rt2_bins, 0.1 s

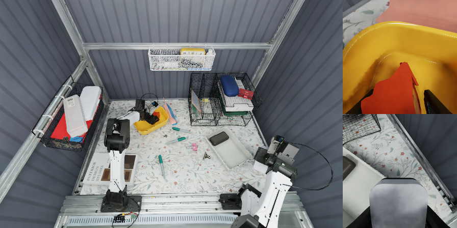R 179 -428 177, 56 -33 -76, -49 -87 1, 59. L 545 165 31, 48 -47 -74, -69 -72 2, 67. Camera -123 55 895, 63 -1 -78, -2 -100 0

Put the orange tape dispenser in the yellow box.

0 128 128 128 128 128 128 202 128 128 128 128 128 128 66
